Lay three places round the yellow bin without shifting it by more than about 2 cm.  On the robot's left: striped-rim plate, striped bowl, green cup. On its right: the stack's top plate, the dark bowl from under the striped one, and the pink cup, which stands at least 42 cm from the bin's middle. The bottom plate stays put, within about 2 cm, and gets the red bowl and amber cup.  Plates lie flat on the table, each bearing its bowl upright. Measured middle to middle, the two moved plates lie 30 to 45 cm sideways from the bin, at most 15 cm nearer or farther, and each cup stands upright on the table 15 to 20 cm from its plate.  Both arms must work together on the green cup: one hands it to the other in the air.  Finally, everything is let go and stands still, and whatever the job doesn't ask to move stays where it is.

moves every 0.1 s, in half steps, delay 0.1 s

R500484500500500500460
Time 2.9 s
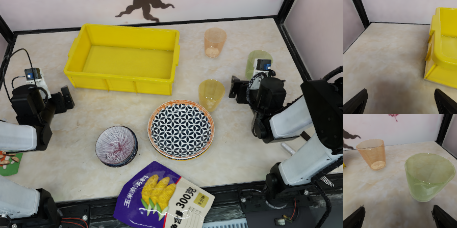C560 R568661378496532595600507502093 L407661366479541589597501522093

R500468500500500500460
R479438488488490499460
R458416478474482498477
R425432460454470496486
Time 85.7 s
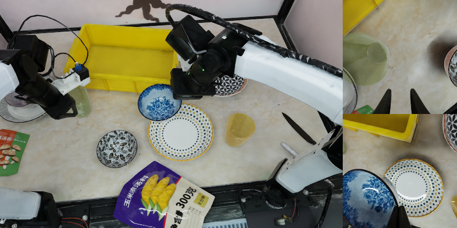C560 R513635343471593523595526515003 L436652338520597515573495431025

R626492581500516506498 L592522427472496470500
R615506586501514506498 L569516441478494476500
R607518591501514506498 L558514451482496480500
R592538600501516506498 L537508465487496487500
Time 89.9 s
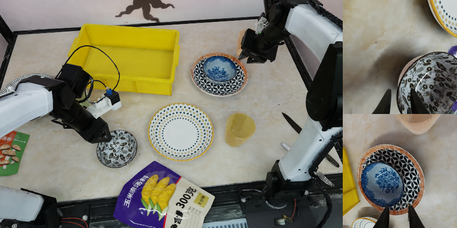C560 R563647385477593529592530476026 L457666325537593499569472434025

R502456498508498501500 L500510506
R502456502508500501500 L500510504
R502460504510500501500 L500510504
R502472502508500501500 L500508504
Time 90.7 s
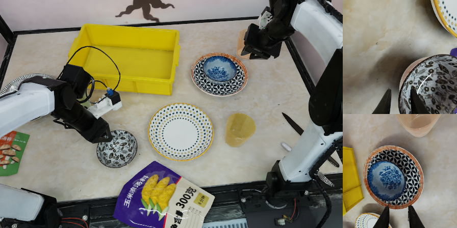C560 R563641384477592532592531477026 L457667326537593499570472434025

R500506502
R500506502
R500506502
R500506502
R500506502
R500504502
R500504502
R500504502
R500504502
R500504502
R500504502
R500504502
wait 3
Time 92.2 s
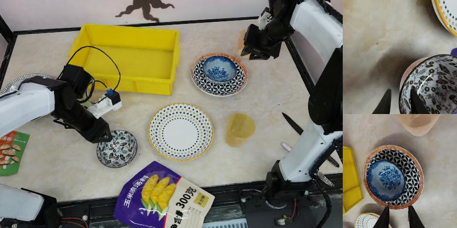C560 R563642384477592531592531477026 L457667326537593499570472434025

L500500500500500500474
L500500500500500500474
L500500500500500500491
hold
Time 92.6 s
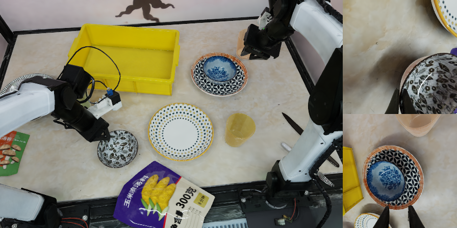C560 R563642385477592532592531477026 L457667326537593499570471435004

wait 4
L498482502
L500464502
L519428508
L543394518
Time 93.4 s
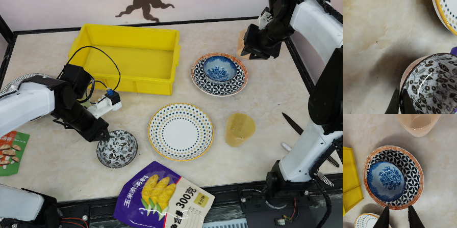C560 R563642385477592532592531477026 L456666326535594498571472435004

L586374533
L611376537500498494497
L633420537492496495497
L641460540488492497497
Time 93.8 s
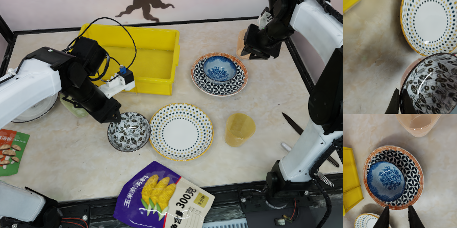C560 R563642385477592532592531477026 L470648333536593502567476430004

L639504544488490499497
L638524550492488497497
L614538548498488496497
L595544546503490492497
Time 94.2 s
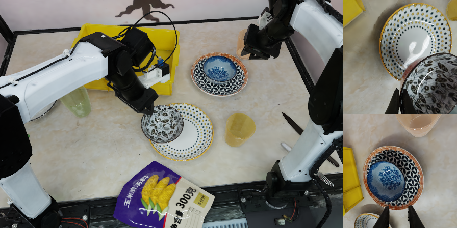C560 R563642385477592532592531477026 L492651338533594496568473432004

L559542537507492491497
L540538531507494489497
L528526526509496489497
L521524518505496490497
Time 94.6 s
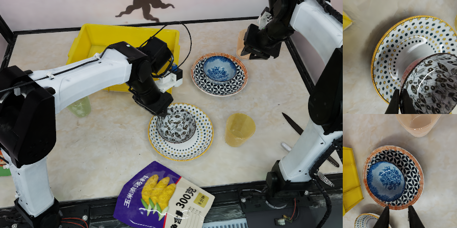C560 R563642385477592532592531477026 L499660342533594497570474434004

L517520513503498492497
L517516511503498492497
L517510509503500492497
L515508509503500492497
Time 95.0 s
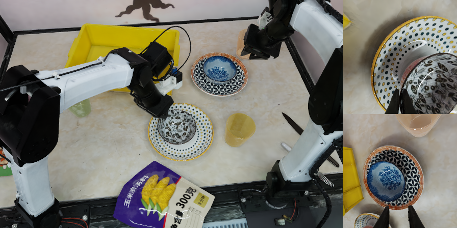C560 R563642385477592532592531477026 L500664342533594498571474434004

L515504507503500492497
L514504505500500494497
L512504505
L510504505
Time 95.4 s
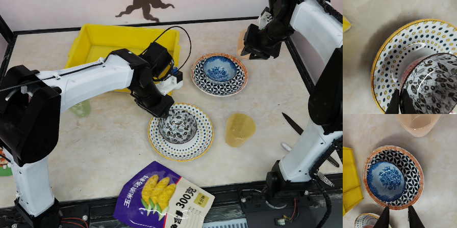C560 R563642385477592532592531477026 L500665343534594499571474434004

L510504505
L510504505
L510504505
L508504503
L506502500
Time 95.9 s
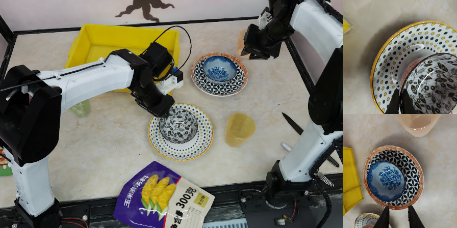C560 R563642385477592532592531477026 L501665343535594500570473434004

hold
hold
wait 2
L500502498500500500523
L500502500500500500523
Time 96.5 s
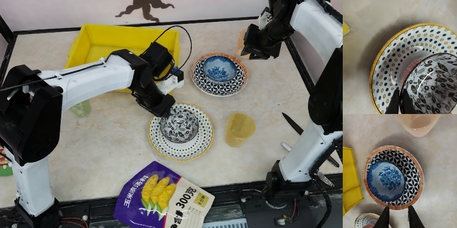C560 R563642385477592532592531477026 L502665344536593500570473434006

L500500498500500500517
hold
L498496498
L498496498
L496480500
L492462499
L488432501
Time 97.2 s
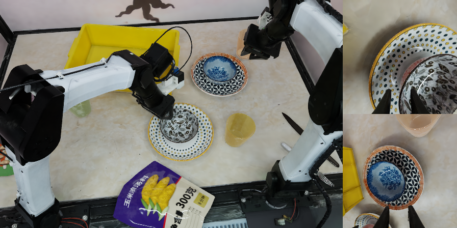C560 R563642385477592532592531477026 L502666343536593499570472434026

L486400505
L485378509
L478372502
L472392498
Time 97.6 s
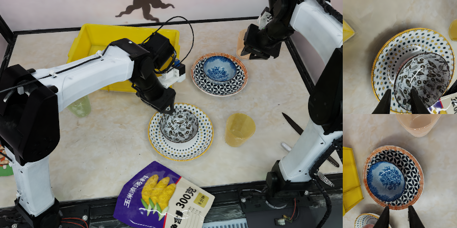C560 R563642385477592532592531477026 L502656344536593499570472434026

L470412494
L475442490
L481458492
L484466495
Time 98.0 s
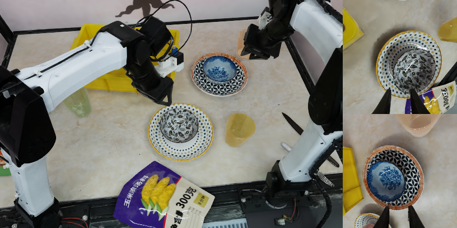C560 R563642385477592532592531477026 L500647344535594498571472435026

L488464499
L490464503506502497500
L490464503506502495500
L492466505506502495500
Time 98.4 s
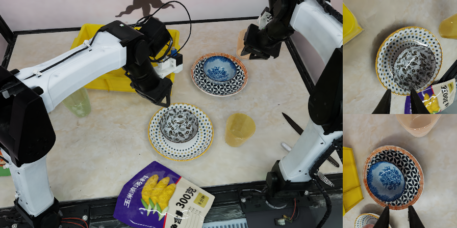C560 R563642385477592532592531477026 L499647343534594497571472435026

L496474504504502496500
L500488502
hold
L500508498
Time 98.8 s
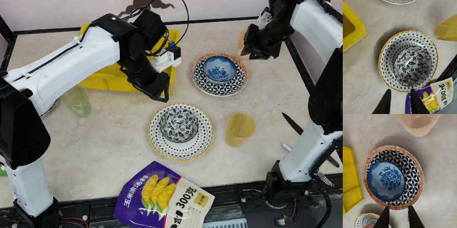C560 R563642385477592532592531477026 L499642344537593500569472433026

L500508498
L500508498
L500508500
L500508500
L500506500
L500506500
L500506500
L500506500
L500506500
L500506500
L500506500
L500506500
L500506500
L500506500
L500506500
L500506500
L500506500
hold
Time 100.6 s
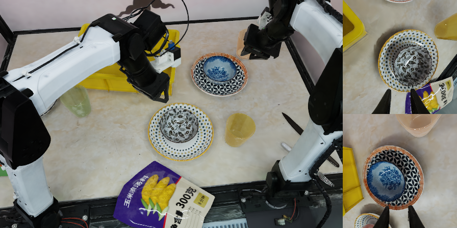C560 R563642385477592532592531477026 L499642344536593499569472434026

hold
hold
hold
hold
